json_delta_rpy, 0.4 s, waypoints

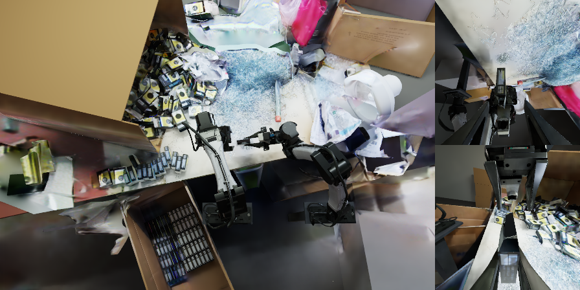R 305 151 137, -12 99 -3, 98 13 16, 22. L 300 222 193, 24 -50 -84, 97 13 20, 54. Camera -53 281 1437, 26 0 -97, -1 -100 0

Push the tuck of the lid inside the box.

{"right": {"position": {"x": 1.6, "y": -0.7, "z": -1.0}, "rotation": {"roll": -0.3, "pitch": 0.1, "yaw": -1.0}, "grip": 0.22}, "left": {"position": {"x": 0.3, "y": -1.9, "z": -45.4}, "rotation": {"roll": -29.9, "pitch": -3.8, "yaw": -7.5}}}
